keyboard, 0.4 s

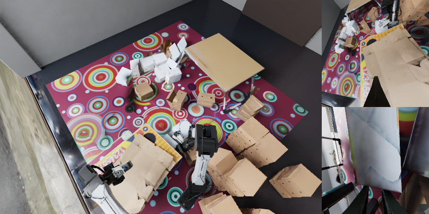R 109 1140 323, -59 79 -18, 65 60 47, 27. L -190 891 181, 43 65 63, 54 37 -75, 0. Camera 1260, 0 86 51, 100 0 0

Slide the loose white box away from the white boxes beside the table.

R> a12 w11 k1 e3 j1 x1
